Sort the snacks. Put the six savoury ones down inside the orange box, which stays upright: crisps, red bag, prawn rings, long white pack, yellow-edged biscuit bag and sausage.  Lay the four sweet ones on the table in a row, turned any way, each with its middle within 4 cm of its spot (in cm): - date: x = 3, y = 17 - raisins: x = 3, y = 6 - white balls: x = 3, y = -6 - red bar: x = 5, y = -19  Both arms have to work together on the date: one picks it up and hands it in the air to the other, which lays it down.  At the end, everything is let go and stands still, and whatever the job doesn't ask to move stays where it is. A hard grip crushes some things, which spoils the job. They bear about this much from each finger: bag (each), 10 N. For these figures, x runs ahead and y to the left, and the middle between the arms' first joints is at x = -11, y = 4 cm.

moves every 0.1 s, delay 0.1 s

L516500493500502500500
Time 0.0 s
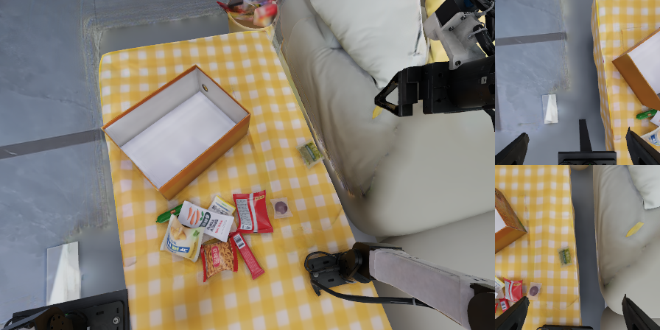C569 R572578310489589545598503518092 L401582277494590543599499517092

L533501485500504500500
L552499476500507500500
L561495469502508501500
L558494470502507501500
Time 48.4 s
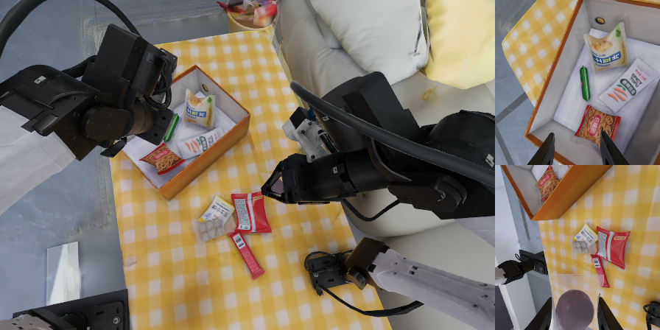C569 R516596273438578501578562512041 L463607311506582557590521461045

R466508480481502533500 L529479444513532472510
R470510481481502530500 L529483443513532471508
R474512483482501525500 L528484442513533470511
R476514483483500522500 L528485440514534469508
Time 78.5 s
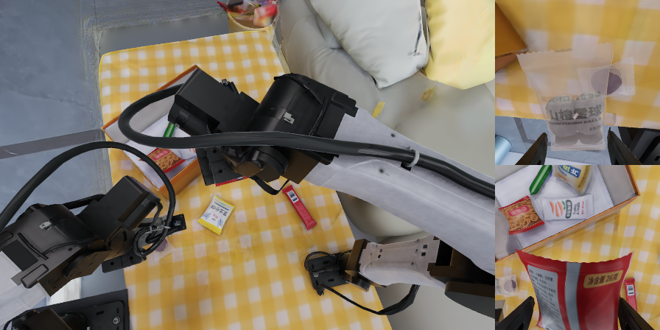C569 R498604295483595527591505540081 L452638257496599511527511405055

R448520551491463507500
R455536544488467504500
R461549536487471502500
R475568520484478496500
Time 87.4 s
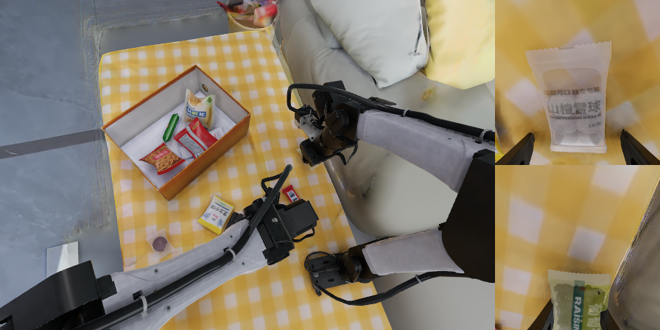C569 R558648311502600507588495547038 L515653257501600504592501460081

R496467512507500502500
R496475511507500502500
R497484508505500502500
R498486506505500502500
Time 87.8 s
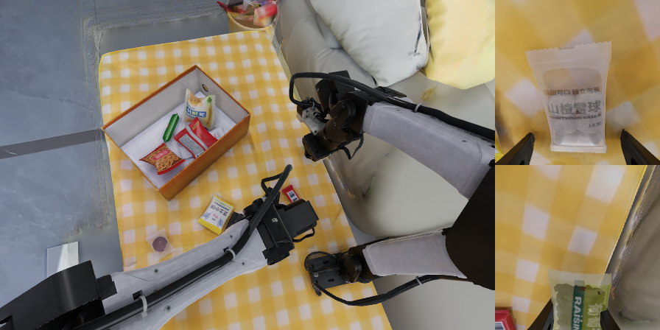C569 R558643313502600509588494547038 L515653257501600504592501460081

R497486507505500502500
R497486506505500502500
R498488506504500501500
R498492504
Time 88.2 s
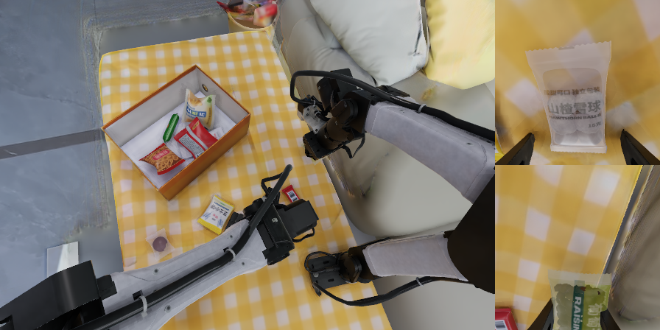C569 R558641314501599512588494547038 L515653257501600504592501460081

R499497502
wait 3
L502486501500500499500
L504471503501500498500
L501454504502502498500
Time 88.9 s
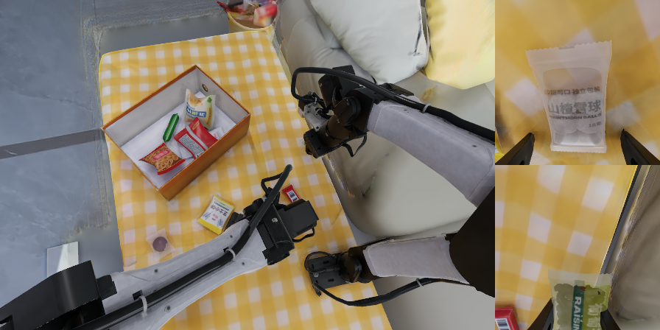C569 R557640314501599513588493547038 L514652256498600502591503460081

L501440508504503496500
L486441512507507494500
L474445518511511492500
L456458522514515491500
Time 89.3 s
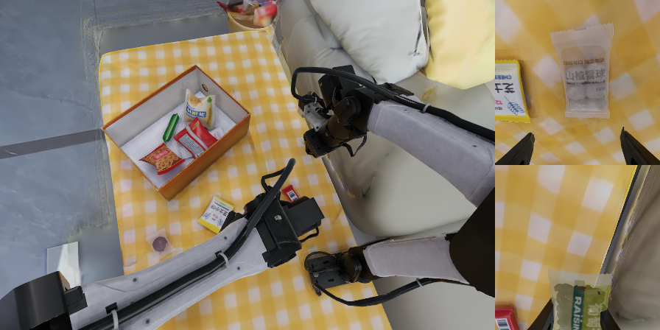C569 R557640315501599513588493547038 L510640255498600503589503455081

L444474529517516492500
L450487530516513493500
L460493528515511494500
L481500524512508495500
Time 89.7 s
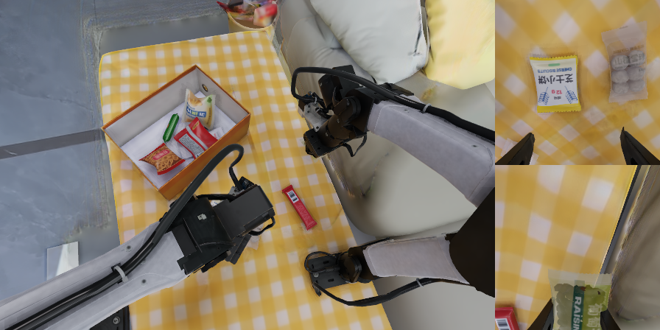C569 R557640315501599513588493547038 L495638262510598515585500447081

L493505520509505497500
L500500514506503498500
L498496511505501499500
L496495509504500500500
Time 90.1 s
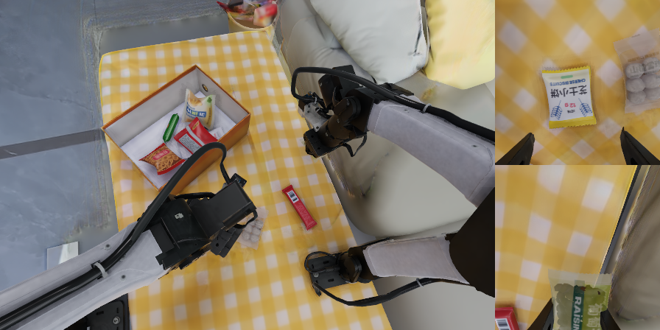C569 R557640315501599513588493547038 L494641265514597519583499444081

L496494509504500500500
L496494509504500500500
L497493509504500500500
L497494508503500500500
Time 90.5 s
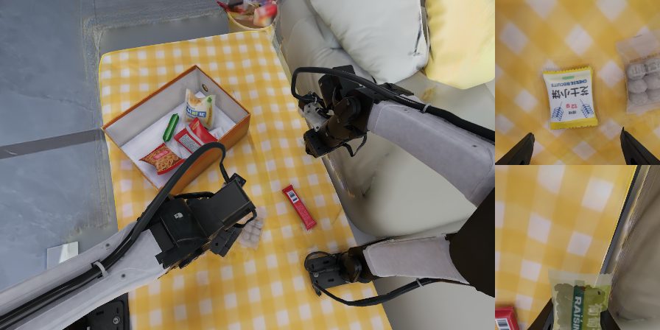C569 R557640315501599513588493547038 L493641266513597520583500444081

L499494505
L501494503
L502494502
L502494501
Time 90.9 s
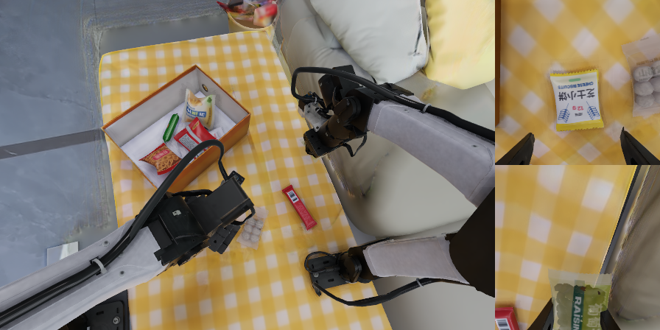C569 R557640315501599513588493547037 L492641267512597521582502443081

L502495501
L502495501
L502496501
L502497501
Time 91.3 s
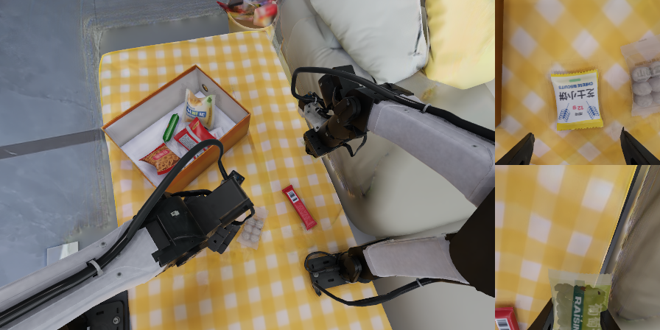C569 R557640315501599513588493547037 L492640267513597522582502443081

L502498501
L502498501
L501498501
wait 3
L501510503499495500500
L502520505499491499500
L503529507499492500500
